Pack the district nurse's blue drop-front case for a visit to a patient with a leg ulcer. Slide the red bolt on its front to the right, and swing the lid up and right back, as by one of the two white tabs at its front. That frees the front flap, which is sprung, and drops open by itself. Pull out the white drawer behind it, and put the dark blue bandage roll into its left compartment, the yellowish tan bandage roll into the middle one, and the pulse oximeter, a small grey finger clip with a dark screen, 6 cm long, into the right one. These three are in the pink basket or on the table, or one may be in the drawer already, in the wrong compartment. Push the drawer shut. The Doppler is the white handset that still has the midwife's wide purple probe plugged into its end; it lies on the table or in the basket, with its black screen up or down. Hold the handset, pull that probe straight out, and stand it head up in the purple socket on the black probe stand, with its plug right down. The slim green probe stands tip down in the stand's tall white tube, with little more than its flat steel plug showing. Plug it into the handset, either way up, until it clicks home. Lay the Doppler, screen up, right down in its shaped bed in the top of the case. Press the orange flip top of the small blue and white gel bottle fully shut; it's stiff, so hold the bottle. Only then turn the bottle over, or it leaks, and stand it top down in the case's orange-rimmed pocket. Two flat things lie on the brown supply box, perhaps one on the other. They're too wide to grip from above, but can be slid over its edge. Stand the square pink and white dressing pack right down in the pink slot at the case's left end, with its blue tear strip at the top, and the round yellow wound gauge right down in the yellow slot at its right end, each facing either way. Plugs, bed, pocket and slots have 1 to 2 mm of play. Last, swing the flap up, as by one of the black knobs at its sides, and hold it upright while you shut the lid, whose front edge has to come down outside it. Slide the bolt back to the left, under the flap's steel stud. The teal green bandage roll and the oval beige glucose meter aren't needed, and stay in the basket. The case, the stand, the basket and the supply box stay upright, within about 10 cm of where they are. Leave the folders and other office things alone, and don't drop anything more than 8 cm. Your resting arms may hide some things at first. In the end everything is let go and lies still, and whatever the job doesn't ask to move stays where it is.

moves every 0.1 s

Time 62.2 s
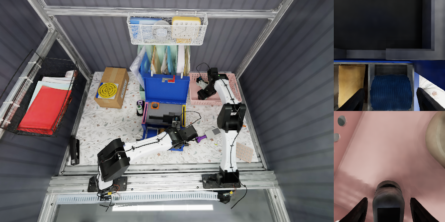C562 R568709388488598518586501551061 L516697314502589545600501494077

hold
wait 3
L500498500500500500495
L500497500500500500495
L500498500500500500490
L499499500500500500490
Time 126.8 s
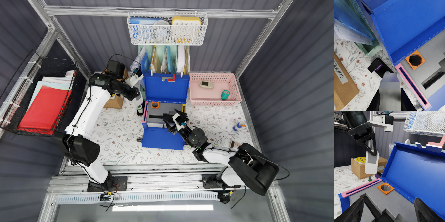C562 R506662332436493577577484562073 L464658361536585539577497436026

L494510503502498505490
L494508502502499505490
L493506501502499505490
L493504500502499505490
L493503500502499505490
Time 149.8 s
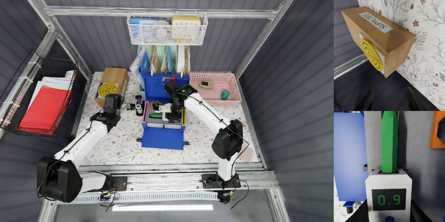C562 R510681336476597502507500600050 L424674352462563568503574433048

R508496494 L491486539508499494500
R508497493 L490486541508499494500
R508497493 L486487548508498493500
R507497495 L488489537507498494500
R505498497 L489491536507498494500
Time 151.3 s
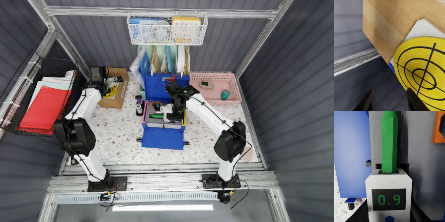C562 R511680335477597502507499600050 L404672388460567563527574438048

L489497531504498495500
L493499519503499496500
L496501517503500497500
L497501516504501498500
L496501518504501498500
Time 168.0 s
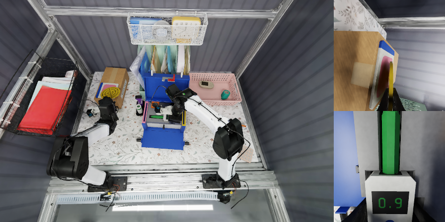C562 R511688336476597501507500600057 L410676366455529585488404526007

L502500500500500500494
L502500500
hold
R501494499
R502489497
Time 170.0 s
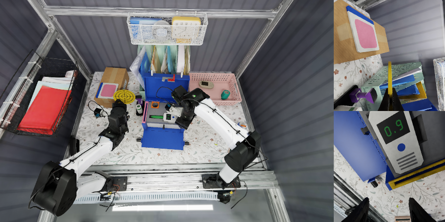C562 R528674322496600503553500585057 L438660352472521594525407528005

R519481505517517499500 L531487475498507517496
R519480507518517499500 L532487476498507516496
R519480509519517499500 L531487477498507516496
R519480511519517499500 L531486479498506516496
R514481511517512500500 L518488485499503512496
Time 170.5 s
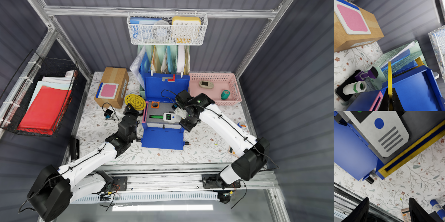C562 R534674321503599510567490574057 L454658344482521596545415527005

R514481512518512500500 L520483488499503511496
R516482512518513500500 L524480488500504511496
R520482512519515499500 L533477486499506512496
R515481512518512500500 L525482489499505509496
R515481512519513500500 L523487491498504511496
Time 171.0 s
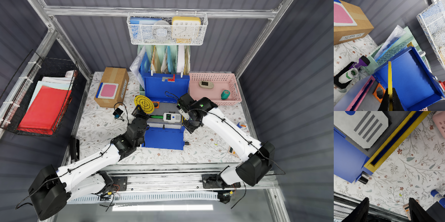C562 R540675320511598517576481562056 L468653339490520597560423522005

R516482513519514500500 L526490491497504513496
R520482513520515499500 L535488489496505514496
R516481513519512500500 L528488490497505511496
R517481514519513500500 L526489491497504512496
R519482515520514500500 L526491492496504514496
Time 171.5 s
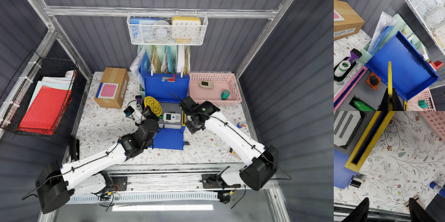C562 R545676320517596523583473549056 L481649336496523597572433519005

R522483514521516499500 L534490492495506515496
R517482514519512499500 L525492493497505511496
R517480515520513499500 L523493494497504513496
R519481516521515499500 L526494496496505515496
R522483514521516498500 L533491496496506516496
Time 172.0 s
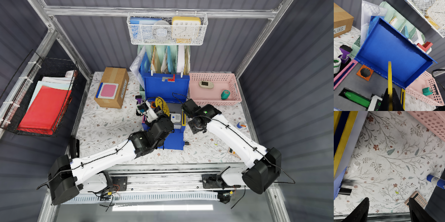C562 R551677321526592528588465533056 L495647334501528596583446515005

R527483514523519498500 L523491496497504511496
R530483516526521497500 L507494497498501508496
R533483517527524496500 L496497498499499505496
R533483518528525496500 L495497499500499503496
R533483518529525495500 L496496500
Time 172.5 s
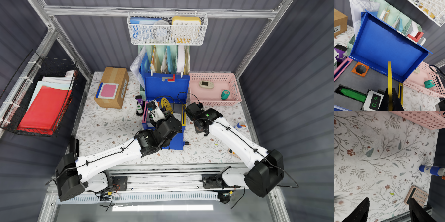C562 R561680322540586533590456505056 L500646333503531595587453513005

R534484517529525495500 L496495500
R534483517530525495500 L496495500
R534482518530525495500 L496495500
R534482517530525494500 L497495500
R534483517529524493500 L498495500
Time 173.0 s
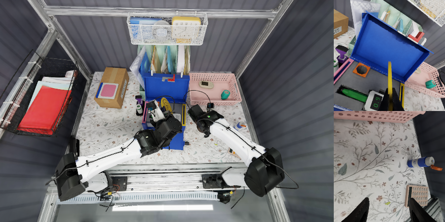C562 R572681324556575535583453470056 L500646333502531595588454513005

R534486516528524492500 L498495500
R534487515528524492500 L499496500
R534487514528524492500 L499496500
R534486514528524491500 L500497500
R534486513528524491500 L500497500
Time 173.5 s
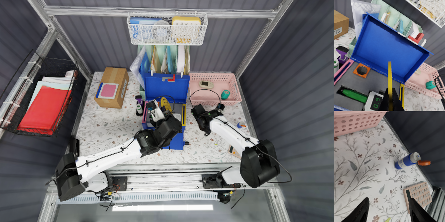C562 R583685326571564529566455439056 L500646333501531595588454514005

R534486513528524490500 L500497500
R534486512528523490500 L499499499
R533485512527523490500 L499500499
R531484513527522490500 L514501499498503506496
R529482514527520490500 L529502500496507512496
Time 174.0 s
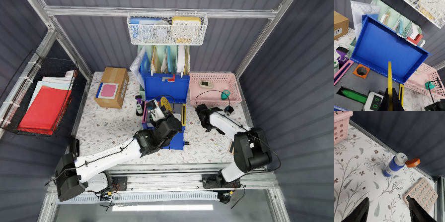C562 R595689327583554515540464416056 L501644333502530595588454513005

R523478513524515490500 L533504501495507513496
R524478512523515490500 L539515503493509519496
R526479512522516489500 L541525506490511524496
R522479511519513490500 L534525505491510521496
R522480510518513490500 L533526505490511521496
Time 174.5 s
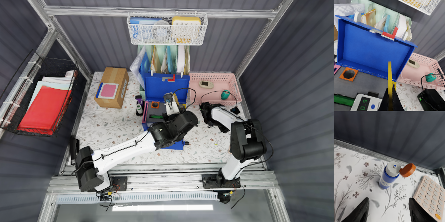C562 R602691328588548504518476405056 L514642337504535594595470507005

R521479509518512490500 L530526505491510521496
R521480510517512490500 L532524507491510520496
R517480508514508491500 L523525504492508516496
R514479508512506491500 L518527502492507515496
R513478509512505491500 L516525502493507513496
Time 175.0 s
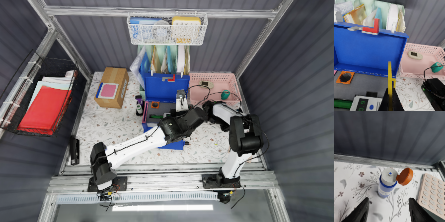C562 R607692329589545496503485401056 L522643339505540591599485501005

R514479510511505491500 L519522504494506512496
R513480509510504491500 L518523504494506511496
R512480508509503492500 L516523503494505510496
R511479509509502492500 L514523502494505510496
R511479509508502492500 L513523503494504509496
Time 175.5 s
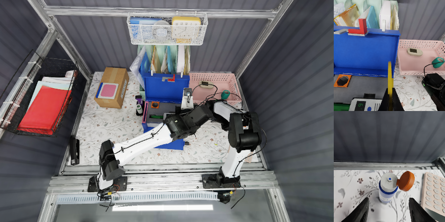C562 R610692330590543490494491401056 L527644341506543590600494497005

R511479510508501492500 L513523503494504509496
R510480509507500492500 L511523502494504508496
R508479508506499492500 L509524501495503507496
R507479508506498493500 L507523500495502506496
R506478509505498493500 L506522500496502504496
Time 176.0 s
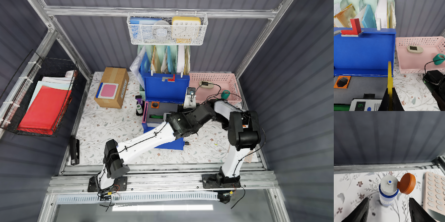C562 R611693330590542488490493401056 L529645341505545589600499495005

R506478509505497493500 L506521500496502503496
R506478509505497493500 L505521500496502503496
R506481507504497494500 L506521500496502503496
R504484505504498495500 L505520500497501503496
R502487504503499497500 L504517500497501503496
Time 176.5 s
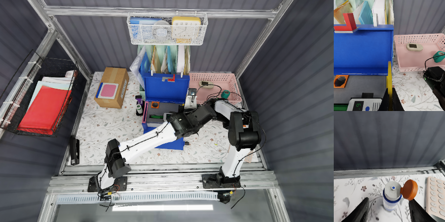C562 R613689332592538491492496400056 L530648341506547588600500493005

R501490503503499499500 L501512500
R500495501 L499504500
hold
R500502499 L499498499
R500504499 L499497500
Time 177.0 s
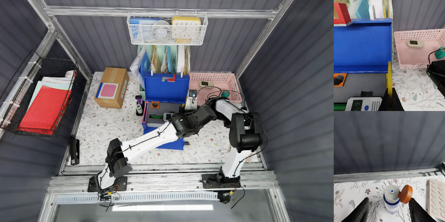C562 R613686332593537493492499400056 L531650341506549587600502492005

R500504499 L499497500
R500504499 L499497500
R500504499 L499497500
R500503499 L499497500
R500503499 L499497500
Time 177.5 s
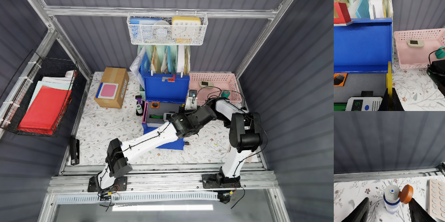C562 R613687332593537493493499400056 L531651341506549587600502492005

R499502499 L500497500
R499502499 L500497500
L499497500
R499502499 L500497500
R503511497499502496509 L500501497502500498496
R509521495498501493509 L499504494503500497496
R508519496498501493506 L498503495503499497496
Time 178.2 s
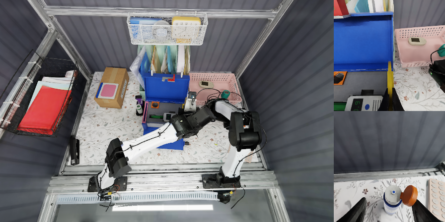C562 R614690331593535491492497400065 L530655341504550586600504492005

R507513498499500495500 L500492497504499495496
R503502504503500496500 L502481499505499493496
R502499504503499497500 L501481499505499494496
R501499503502500497500 L500483499504499495496
R501499502 L499485498503499496496
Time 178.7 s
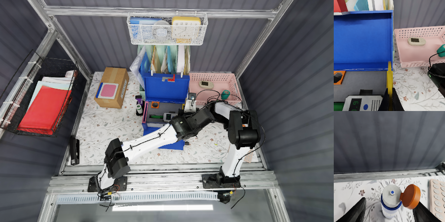C562 R615692331594533491491498400065 L530654340505549587600502493005

L499488498503499497496
L499492499502500498496
L500497500
hold
L501503501
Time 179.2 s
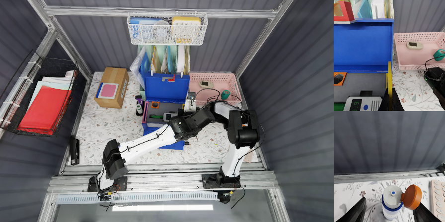C562 R615692331595531492492498400065 L530651340507546589600499493005

L500503500
L500503500
L500503500
L500502500
L500502501
L500502501
L500502500
L500506500
L500509500
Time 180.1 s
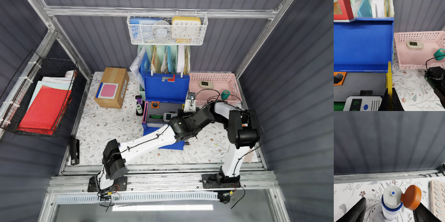C562 R615692331595531491492498400065 L530652340506546588600500493005

L500510500
L500508501499500499496
L500505501
L501505501
L501505500
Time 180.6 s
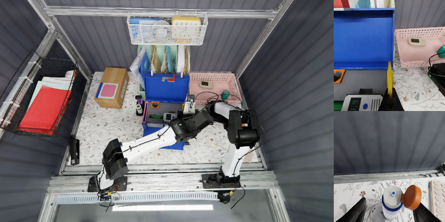C562 R615692331595531491492498400065 L530657340505547588600501493005

L501502500
hold
L501497500
L501497500
L500498500
L500498500
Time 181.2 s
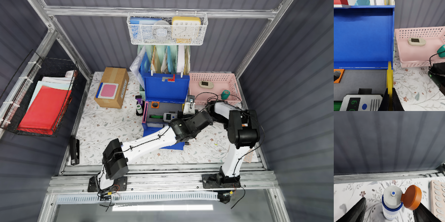C562 R615692331595531491492498400065 L530657340506547588600501493005

L501498500
L501497499
L501497499
L500497500
L500498501
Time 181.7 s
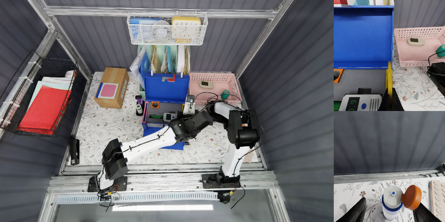C562 R615692331595531491492498400065 L530657339507547588600500492005

hold
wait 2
R502508500500497498500 L499501501
R504515500500495496500 L498502502
R505519500499493495500 L497503503500499500496
R504513501498494496500 L496504503
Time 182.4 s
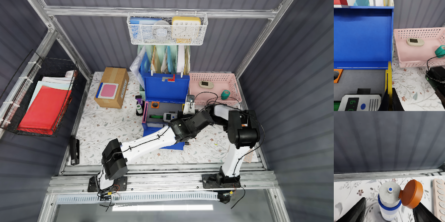C562 R616696330595530494494499400065 L530657340507547588600499493005

R505509503499495496500 L496504502
R506507503499496497500 L497504502
R507508500498496497500 L497503501
R506507499497496497500 L497503501
R506505500497496497500 L497503501
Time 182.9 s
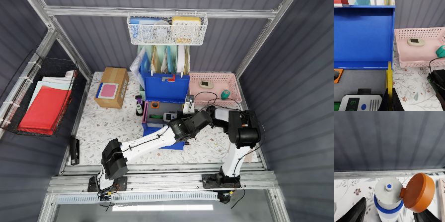C562 R617700329596528496496500400065 L530657340507547588600499493005

R505504501498496497500 L498503501
R505502501498496497500 L499502501
R503499502499497497500
R502496502499497497500
R502494503499498498500
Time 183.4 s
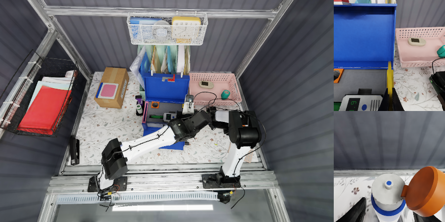C562 R618702329596527498498500400065 L529658340506547588600499493005

R502494501498498498500
R502494500498498498500
R501494500
R501494501
R500495502
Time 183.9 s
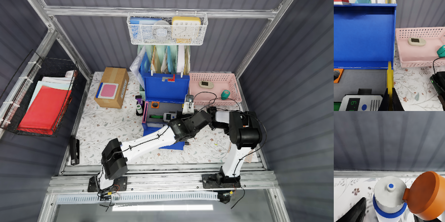C562 R619701330597526499500498400065 L529658340506547588600499493005

R500497501
hold
hold
hold
R500500499500500500460 L500502500
R500500499500500500460 L501504500
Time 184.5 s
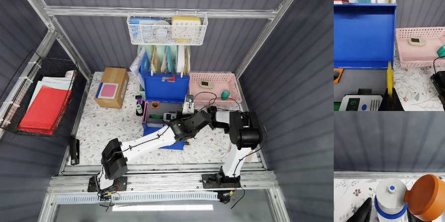C562 R619701330597526500500498400041 L529658340506547588600499493005

R500501499500500500460 L501507500
R500501500500500500467 L502508501501500499496
R500501500500500500467 L502511501
R500501500500500500467 L502511501
L503511501
